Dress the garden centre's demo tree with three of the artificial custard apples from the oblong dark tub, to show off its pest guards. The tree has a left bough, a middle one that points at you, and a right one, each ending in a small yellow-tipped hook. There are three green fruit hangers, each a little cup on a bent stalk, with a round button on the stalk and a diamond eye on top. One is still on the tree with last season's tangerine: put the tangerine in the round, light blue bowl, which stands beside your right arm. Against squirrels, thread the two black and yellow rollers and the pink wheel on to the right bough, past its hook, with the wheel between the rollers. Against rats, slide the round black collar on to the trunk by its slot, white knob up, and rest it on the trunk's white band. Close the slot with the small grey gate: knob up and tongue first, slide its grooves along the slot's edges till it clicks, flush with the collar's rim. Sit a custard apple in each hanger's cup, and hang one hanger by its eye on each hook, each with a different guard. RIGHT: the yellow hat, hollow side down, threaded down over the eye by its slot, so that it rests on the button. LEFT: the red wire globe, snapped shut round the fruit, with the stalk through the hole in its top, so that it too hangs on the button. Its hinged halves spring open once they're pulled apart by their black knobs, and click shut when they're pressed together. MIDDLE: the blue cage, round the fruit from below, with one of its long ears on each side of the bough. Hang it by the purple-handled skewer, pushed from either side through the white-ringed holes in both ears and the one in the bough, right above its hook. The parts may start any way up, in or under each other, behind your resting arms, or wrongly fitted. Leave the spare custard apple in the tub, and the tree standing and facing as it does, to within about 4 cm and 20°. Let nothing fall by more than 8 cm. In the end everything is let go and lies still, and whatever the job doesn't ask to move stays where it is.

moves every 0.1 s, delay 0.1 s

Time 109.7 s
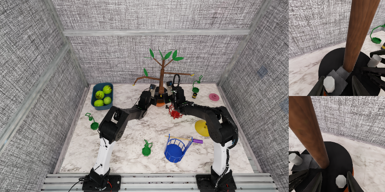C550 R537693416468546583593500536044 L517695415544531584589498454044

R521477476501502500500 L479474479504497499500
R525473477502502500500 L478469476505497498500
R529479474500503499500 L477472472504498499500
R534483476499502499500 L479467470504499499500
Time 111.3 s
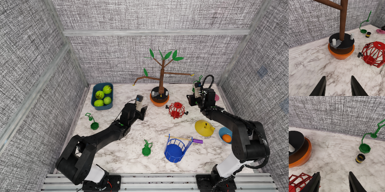C550 R582683405483547587598499520049 L497675377547533582587498451040

R519528505498497499500 L489498462497505505500
R523536507497497499500 L487501455495506506500
R519529505497498499500 L489500464496505505500
R517527508 L489501464496505505495
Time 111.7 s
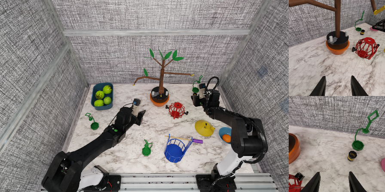C550 R591692408485550585598499518049 L494671366550535579585499447040

R515525511500497499500 L489506460495506506495
R518530516 L488507453494507507500
R515522513 L490505463496505506500
R513518516502498500500 L491507462495506506500
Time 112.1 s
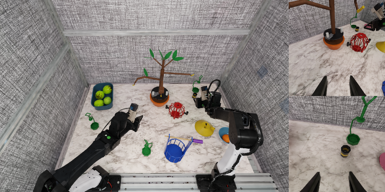C550 R596701411486552584598499517049 L491669356553537576583499444036

R509516519503497500500 L491514459493506508500
R511521524503497499500 L489514452493507508500
R508519516502498499500 L490512463495505507500
R502516515 L490517464494505508495
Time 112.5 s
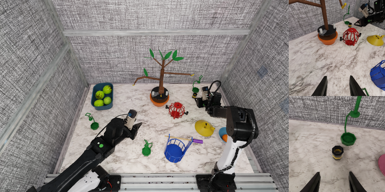C550 R602709417487551585599498516049 L490666342558541570577499437036

R495511518502497500500 L492523463492505509495
R493510525502497500500 L493524455492506509500
R494510518501497500500 L491519466494503507500
R493509508 L493524470494503507500
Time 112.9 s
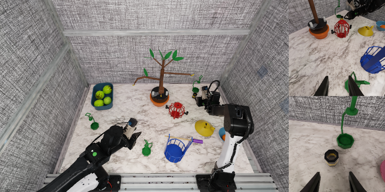C550 R604711424488550586599498516049 L491669329563547562570500429031

R492506501 L496530474493502508500
R491505500 L498534473492503508500
R491505500 L498528475494503506500
R491505499 L494518487496499504500
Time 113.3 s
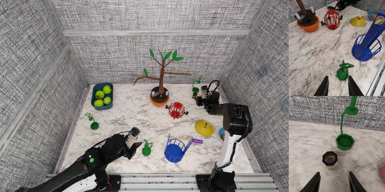C550 R604712424487550586599498516049 L492676320564554554565499424031

R491504500 L497516496498498503500
R491505500 L500516501499497503500
R491505499 L503518502499498503500
R491504500 L505514502
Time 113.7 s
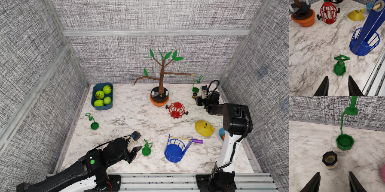C550 R604712424488550586599498516049 L492681317562559552564499423031

R492505499 L505509503501499500500
R491504500 L505505503
R491505500 L505505504501499498500
R492505499 L505506503
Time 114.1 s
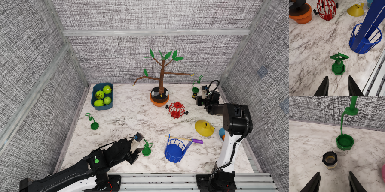C550 R604712424488550586599498516049 L494684317562560551564499423031

R491505499 L504505503
R491505499 L503503503
R492505499 L502501503
R491505499 L500500503
